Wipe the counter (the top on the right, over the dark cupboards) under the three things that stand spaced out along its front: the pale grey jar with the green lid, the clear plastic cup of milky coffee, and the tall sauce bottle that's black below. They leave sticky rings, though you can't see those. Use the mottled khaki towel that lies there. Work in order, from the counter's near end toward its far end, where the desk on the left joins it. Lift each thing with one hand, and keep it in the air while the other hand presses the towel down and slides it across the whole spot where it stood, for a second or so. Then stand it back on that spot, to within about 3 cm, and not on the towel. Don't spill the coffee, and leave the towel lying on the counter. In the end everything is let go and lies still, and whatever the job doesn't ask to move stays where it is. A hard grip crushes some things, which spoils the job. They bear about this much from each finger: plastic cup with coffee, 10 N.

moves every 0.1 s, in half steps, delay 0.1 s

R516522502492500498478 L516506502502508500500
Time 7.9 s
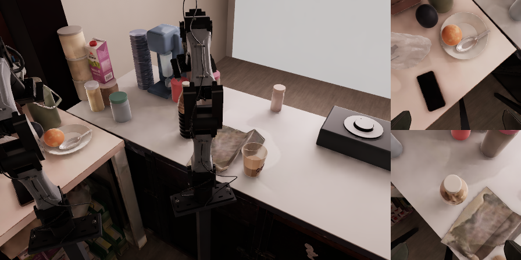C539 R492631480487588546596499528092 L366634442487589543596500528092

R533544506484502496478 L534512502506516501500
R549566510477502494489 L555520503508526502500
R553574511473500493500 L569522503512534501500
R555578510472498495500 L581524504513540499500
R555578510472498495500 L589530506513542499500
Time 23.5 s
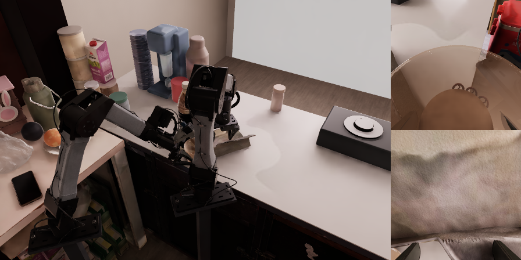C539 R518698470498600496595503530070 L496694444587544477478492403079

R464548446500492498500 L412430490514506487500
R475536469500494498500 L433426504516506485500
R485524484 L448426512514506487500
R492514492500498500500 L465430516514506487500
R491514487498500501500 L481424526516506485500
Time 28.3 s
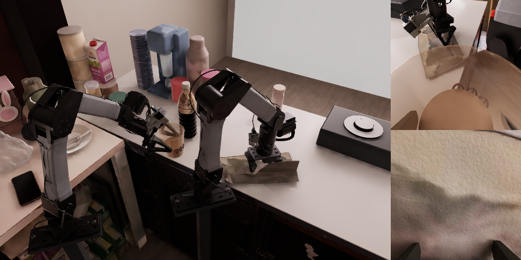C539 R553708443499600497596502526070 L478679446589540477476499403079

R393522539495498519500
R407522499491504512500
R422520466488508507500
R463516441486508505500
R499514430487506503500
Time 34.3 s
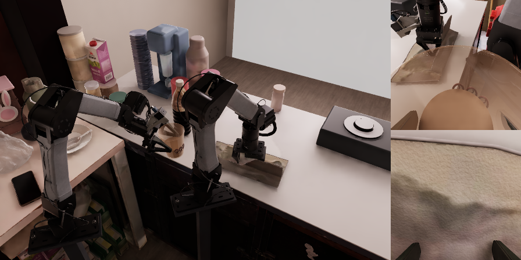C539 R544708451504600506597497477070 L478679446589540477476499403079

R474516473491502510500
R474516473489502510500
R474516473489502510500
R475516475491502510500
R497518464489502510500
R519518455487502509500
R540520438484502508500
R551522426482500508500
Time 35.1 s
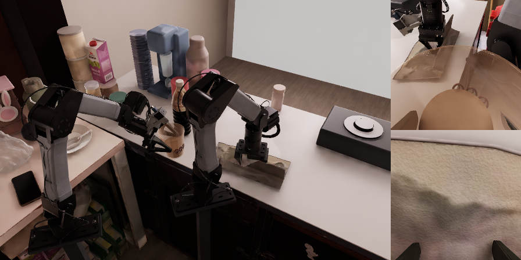C539 R547708448503600506597498475070 L478679446589540477476499403079

R534524422483498510500
R512526420484494515500
R473526442491492520500
R442526459498490524500
R415524485504492526500
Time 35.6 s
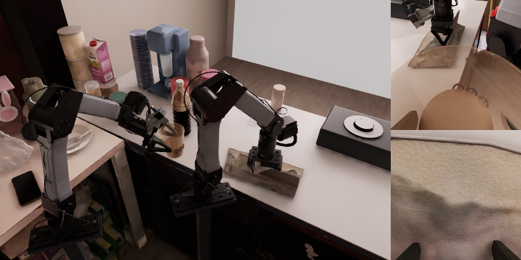C539 R556708439503600504597498475070 L478679446589540477476499403079

R393522500506494526500
R385520525506496524500
R380516542509498523500
R396514552509502523500
R416512557507506520500
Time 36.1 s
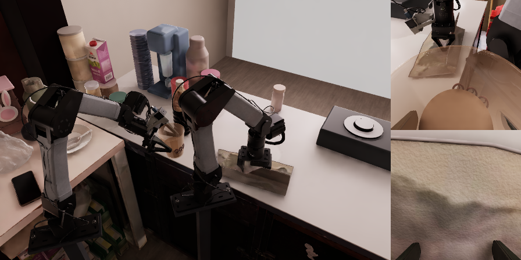C539 R546708441503600505598498480070 L478679446589540477476499403079

R443512564506502516500
R464512571505498514500
R482512570505488514500
R493512570507476512500
R495512569509464513500
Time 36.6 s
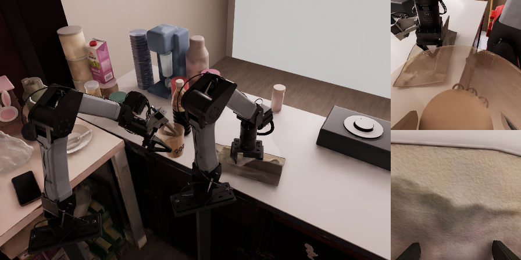C539 R542708452503600504599498483070 L478679446589540477476499403079

R494514573511454513500
R489514576511444513500
R483516574511440515500
R476518572511436515500
R472518571510434517500
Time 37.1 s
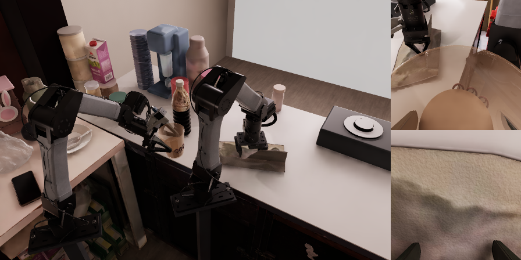C539 R546708463501600507600498508070 L478679446589540477476499403079

R465520567510434519500
R461520566509434521500
R453522563507434520500
R450522562507432520500
R444524558505432522500
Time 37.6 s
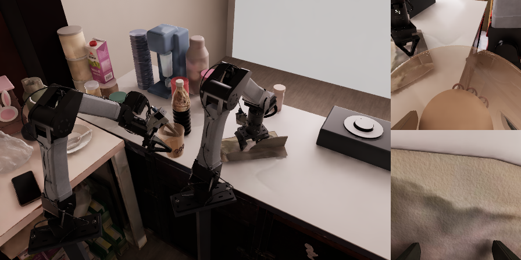C539 R547708476497599511591498542070 L478679446589540477476499403079

R441524555504434524500
R437526554504436524500
R434528551502438523500
R431528547502442523500
R430530542500446523500
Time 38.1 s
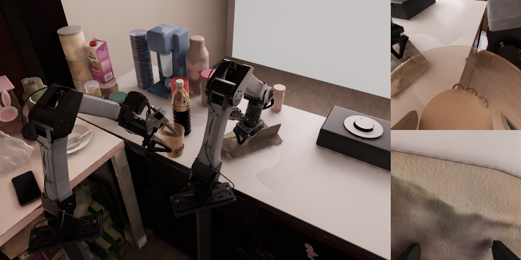C539 R544708487490599512570499571070 L478679446589540477476499403079

R432530534497452522500
R434532531495458519500
R443530521496470517500
R449530514494480515500
R455530505492486515500
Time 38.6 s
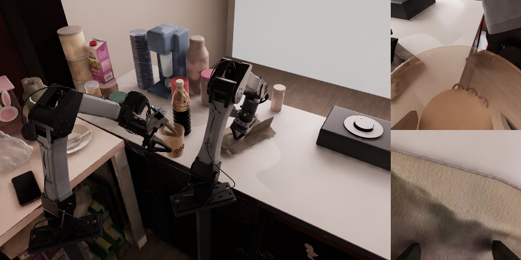C539 R539708494485598510552500585070 L478679446589540477476499403079

R458530502492490515500
R461528499493490513500
R462528497493492513500
R462528497493492513500
R462528497493492513500
R464528497493492513500
R464528497493492513500
R464528497493492513500 L523500500
R464528497493494513500 L545502501
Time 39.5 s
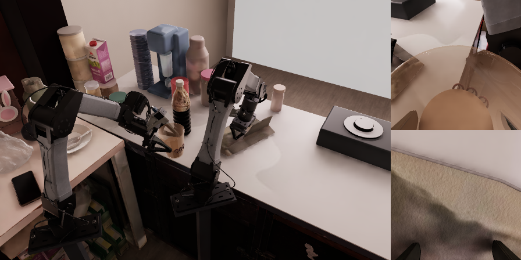C539 R539708494484598509550500586070 L478679446589540478476500403079

R464528497493494513500 L567504502
R464528497493494513500 L580508502495500503500
R464528497493494513500 L587508507495498505500
R464528497493494513500 L592510513495496505500
R464528497493494513500 L597512516495496503500
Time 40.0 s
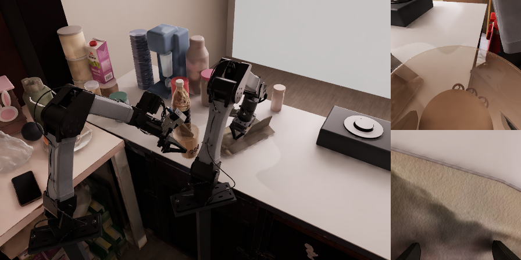C539 R539708494484598509550500587070 L493679446589539475472501404079

R464528497493494513500 L601514515497496503500
R464528497493494513500 L604518514497494505500
R464528497493494513500 L606520514497494505500
R464528497493494513500 L606520512499492504500
R464528497493494513500 L605522510500492502500
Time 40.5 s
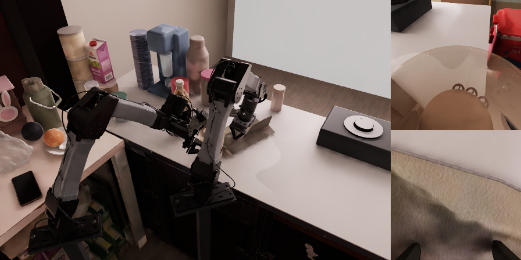C539 R539708494484598509550500587070 L514683446588539472470500405079

R464528497493494513500 L602522505500490502500
R464528497493494513500 L601520501500490502500
R464528495493494513500 L596520495501490504500
R464528497493494513500 L592518494501488502500
R464528497493494513500 L582518494501488502500
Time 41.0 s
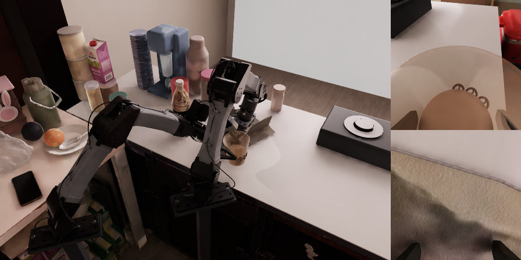C539 R538708494484598509550500587070 L535688444588539472470499405079

R464528495493494513500 L573520496501488502500
R464528497493494513500 L557522502502488500500
R464528497493494513500 L544524505502490500500
R464528495493494513500 L532522504502490500500
R464528495493494513500 L524518502504490499500
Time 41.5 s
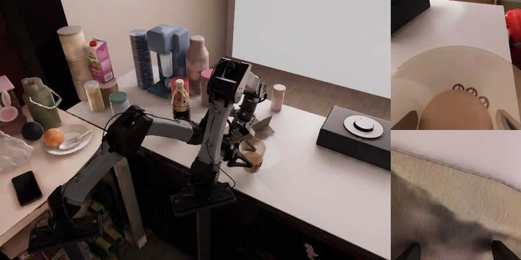C539 R538708494484598509550500587070 L547693440587540473471497404079

R464528495493494513500 L517518506504490499500
R464528495493494513500 L513522507504492499500
R464528495493494513500 L506534508502492500500
R464528495493494513500 L504540509501492502500
R464528495493494513500 L502538509501494504500
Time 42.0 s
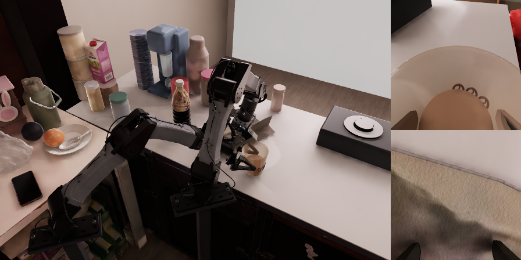C539 R538708494484598509550500587070 L550696439589539475473499404079

R464528495493494513500 L500536506501494504500
R464528495493494513500 L500526506503494503513
R464528495493494513500 L500520506503494503513
R464528495493494513500 L500524506501494504507
R464528495493494513500 L500524506501494504500
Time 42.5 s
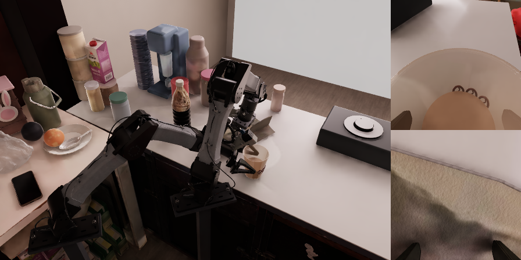C539 R538708494484598509550500587070 L550698439589539475473499404091

R464528495493494513500 L500522506501494502500
R464528495493494513500 L500522506501494502500
R464528495493494513500 L499524506501494504500
R464528495493494513500 L497526503499496506500
R464528495493494513500 L496520501499496506500
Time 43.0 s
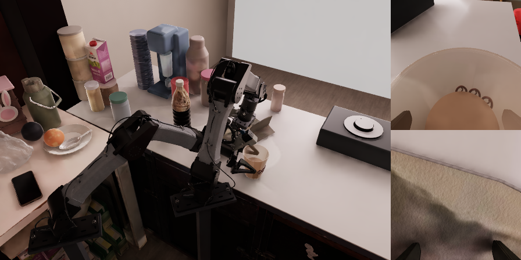C539 R538708494484598509550500587070 L550699440589539477474500403091

R464528495493494513500 L496512499
R464528495493494513500 L497506497
R464528495493494513500 L497504497
R464528495493494513500
R464528495493494513500
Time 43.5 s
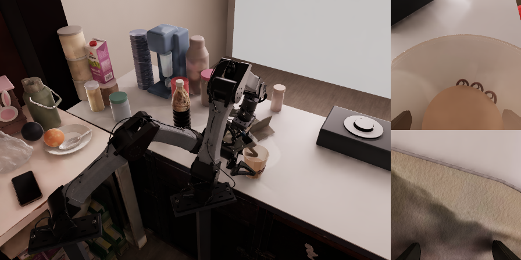C539 R538708494484598509550500587070 L550701440589541478476499403091

R464528495493494513500
R466528496493494513500
R464528495493494513500 L500494500
R466528496493494513500 L500494500
R464528495493494513500 L500494500
R464528495493494513500 L500494500
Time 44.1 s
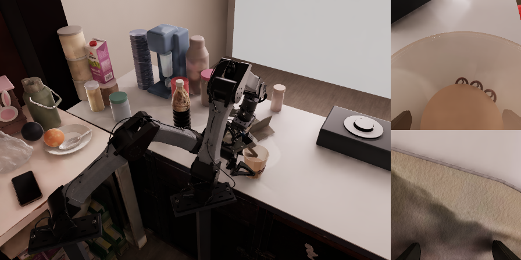C539 R538708495484598509550500587070 L550702440588541478476499403091

R464528495493494513500 L500494500
R466528496493494513500 L500494500
R466528496493494513500 L500494500
R466528496493494513500 L502494500
R466528496493494513500 L500494500
R466528496493494513500 L502494500
R466528496493494513500 L502494500
R466528496493494513500 L502494500
R466528496493494513500 L502494500
R466528496493494513500 L502494500
R466528496493494513500 L502494500
R466528496493494513500 L489492510
R466528496493494513500 L479490519500498498500
R466528496493494513500 L456484520
R466528496493494513500 L436474525
R466528496493494513500 L417454537504496491500
R466528496493494513500 L407442543507494487500
R468528494493494511500 L399444543505488487500
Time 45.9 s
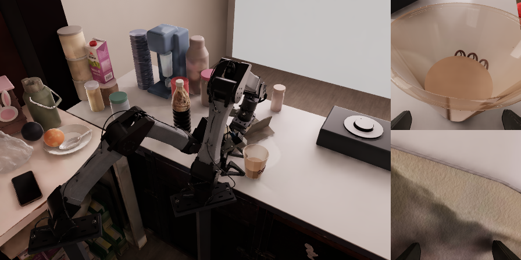C539 R538708495483598510550500587070 L539703442588542479478496402091

R471528493491494510500 L396454546503484488500
R471528493491494510500 L396460544500478490500
R471528493491494510500 L399460543499476487500
R471528493491494510500 L398458545497470487500
R471528493491494510500 L397458550497464487500
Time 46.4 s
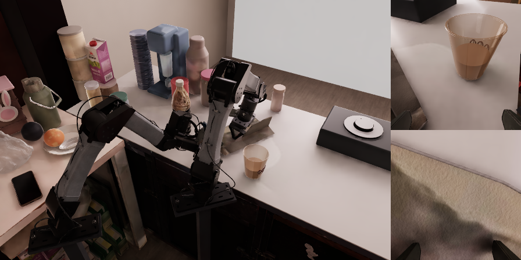C539 R538708495482598510550500587070 L518695451594535493492501400091

R471528493491494510500 L398462555497458487500
R471528493491494510500 L399464559497454487500
R471528493491494510500 L400466562497452487500
R471528493491494510500 L401468564497450487500
R471528493491494510500 L403468566500448485500
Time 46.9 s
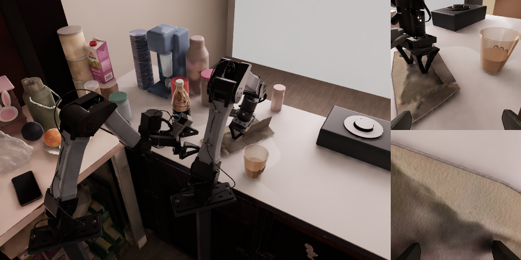C539 R538708495482598510550500587070 L498687460596524517517501401091

R471528493491494510500 L403468566501446486500
R471528493491494510500 L405470565501446486500
R471528493491494510500 L408470563501446486500
R471528493491494510500 L412470563503448486500
R471528493491494510500 L415472559503448488500
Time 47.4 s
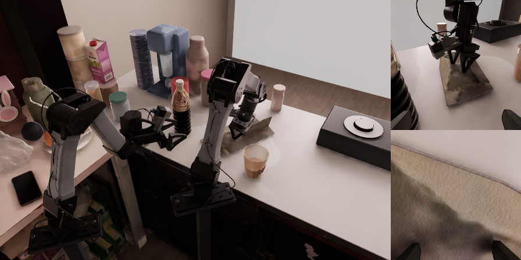C539 R538708495482598510550500587070 L481680470588514545545501411091

R471528493491494510500 L418474556505452489500
R471528493491494510500 L423474553507454489500
R471528493491494510500 L428478548506458491500
R471528493491494510500 L434480543506460491500
R471528493491494510500 L451482531505470495500
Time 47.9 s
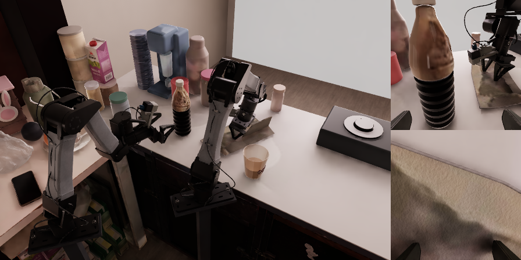C539 R538708495482598510550500587070 L469676479575506566566500425091

R471528493491494510500 L466488522503480497500
R471528493491494510500 L476492515500488498500
R471528493491494510500 L481494512500490498500
R471528493491494510500 L481494510500492498500
R471528493491494510500 L484494508502492499500
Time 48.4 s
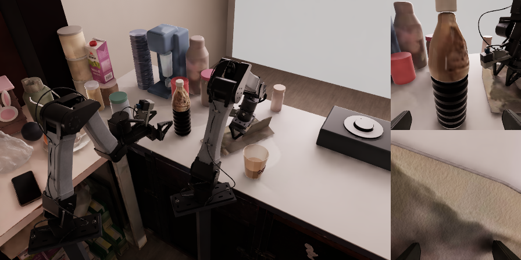C539 R538708495482598510550500587070 L466675481570504572572500430091

R471528493491494510500 L486494507502494499500
R471528493491494510500 L491496504
R471528493491494510500 L496498501
R471528493491494510500
R471528493491494510500
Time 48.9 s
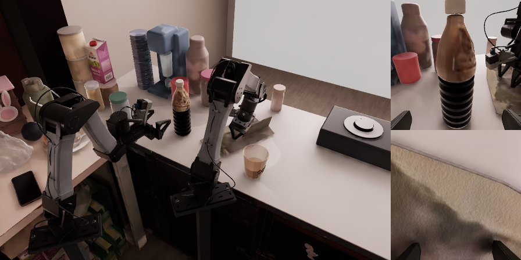C539 R538708495482598510550500587070 L464675482567503574574500433091

R471528493491494510500
R471528493491494510500 L514504512
R471528493491494510500 L525512525
R471528493491494510500 L545520544
R471528493491494510500 L562536559
R471528493491494510500 L569550563
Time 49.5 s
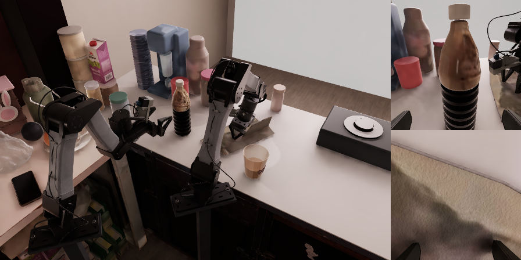C539 R538708495482598510550500587070 L466674487567501575575501433091

R471528493491494510500 L571552561495502503500
R471528493491494510500 L564548557495502503500
R471528493491494510500 L557542551
R471528493491494510500 L549534541
R471528493491494510500 L543530533
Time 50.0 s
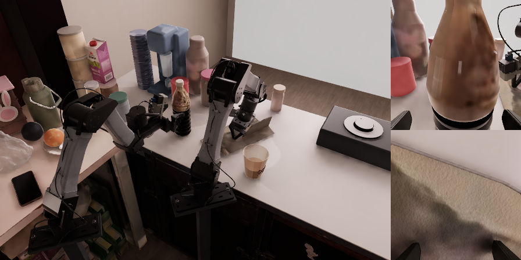C539 R538708495482598510550500587070 L477679499567501575575501433091

R471528493491494510500 L535526523
R471528493491494510500 L531526518
R471528493491494510500 L525528508
R471528493491494510500 L522530503495502503500
R471528493491494510500 L520530503495502503491
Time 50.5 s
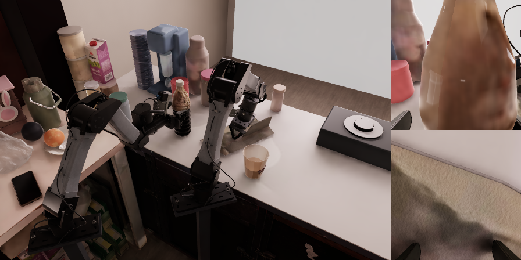C539 R538708495482598510550500587070 L480679503566501575575501434091

R471528493491494510500 L518530502495502503491
R471528493491494510500 L518530502495504503482
R471528493491494510500 L516530504495502503482
R471528493491494510500 L512526503495502503482
R471528493491494510500 L506524500495502503482
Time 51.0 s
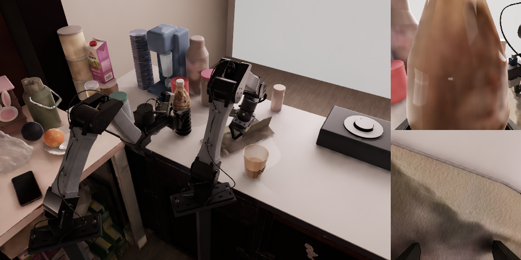C539 R538708495482598510550500587070 L482680503567501574574501433072

R471528493491494510500 L502524499495500503482
R471528493491494510500 L502524499495500503491
R471528493491494510500 L500522500495500503491
R471528493491494510500 L498522500495500503491
R471528493491494510500 L499522498
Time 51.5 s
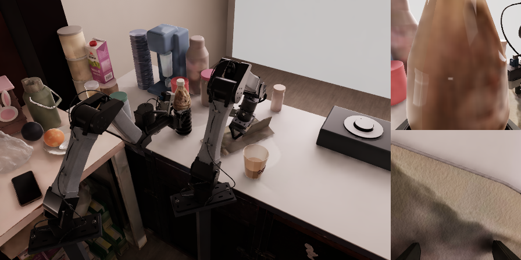C539 R538708495482598510550500587070 L482680503567501574574501433071

R471528493491494510500 L499522498
R471528493491494510500 L499522496
R471528493491494510500 L499522498
R471528493491494510500 L499522498
R471528493491494510500 L499522498
R471528493491494510500 L501522496
R471528493491494510500 L502510499
R471528493491494510500 L504500501
R471528493491494510500 L502470500
R471528493491494510500 L500442498
R471528493491494510500 L498416493
R471528493491494510500 L494388490
R471528493491494510500 L496384491510500494490
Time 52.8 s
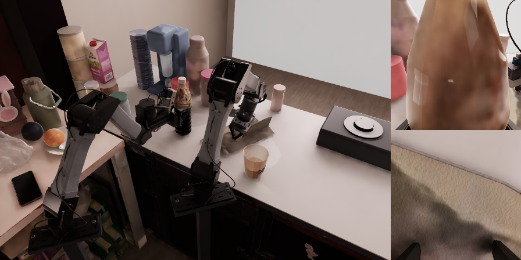C539 R538708495482598510550500587070 L483679504567510574574499433071

R471528493491494510500 L496376491516500492490
R471528493491494510500 L498378493519502488490
R471528493491494510500 L498378493522502487490
R471528493491494510500 L500378494524502485490
R471528493491494510500 L500378494524502485490
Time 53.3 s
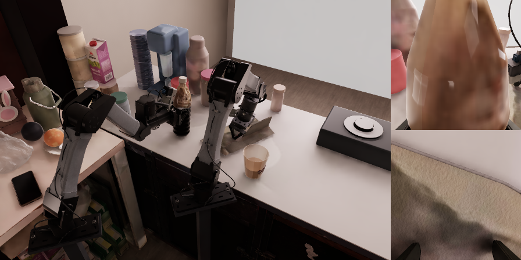C539 R538708495482598510550500587070 L482679503566516573574498433071

R471528493491494510500 L500378494524502485490
R471528493491494510500 L500380494524502485490
R471528493491494510500 L500380494524502485490
R471528493491494510500 L499384496524500487490
R471528493491494510500 L501394496522500487490
R471528493491494510500 L500420498517500490490
R471528493491494510500 L500456500510500494490
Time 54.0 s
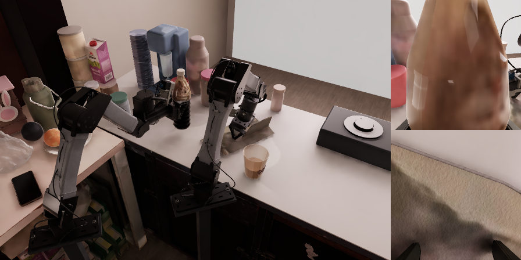C539 R538708495482598510550500587070 L482668503567507574574499433071

R471528493491494510500 L501488502
R471528493491494510500 L501504502
R471528493491494510500 L501504502
R467532485488490507500 L482504475
R463536476484488506500 L460502447
R436536476482480508500 L438500417
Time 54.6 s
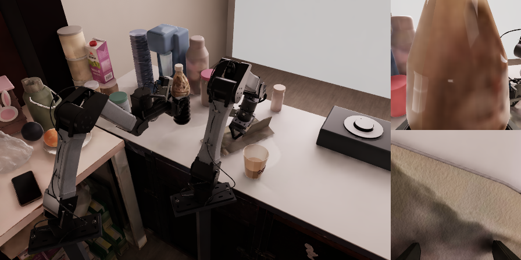C539 R538708495482598510549500587070 L481664501567504574574500433071

R411534476484474508500 L431490404
R385534473484468508500 L426486399
R370534467482464508500 L422490398
R372534466482464506500 L421502402
R377534463483464504500 L423510404
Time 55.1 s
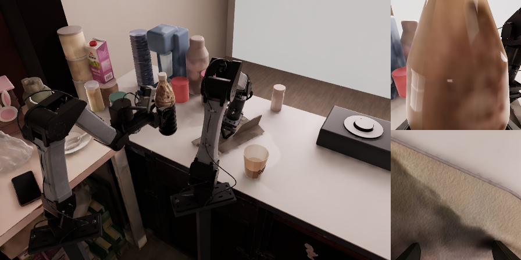C539 R525708496484599505535501594070 L467661480567502574574500433071

R384532461483466502500 L433514413
R386532461484468500500 L439514421
R386532461484468498500 L452514438
R388530460484468498500 L461520449495502503490
R389530458484472498500 L476528471493502504490
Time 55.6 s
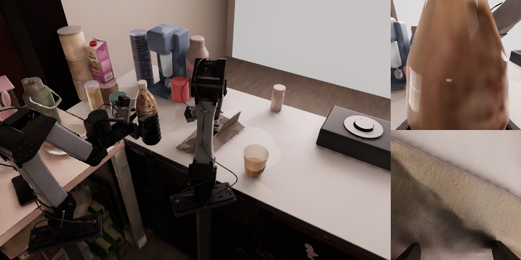C539 R506708495489599500513501599070 L454657463566499575575501434071

R391530458484474498500 L489536485490502506490
R393530459486484499500 L495538497490502506490
R394530461486494499500 L495536497490502506490
R398528470487502495500 L497534497490502506490
R400526479489506493500 L497534497490502506490
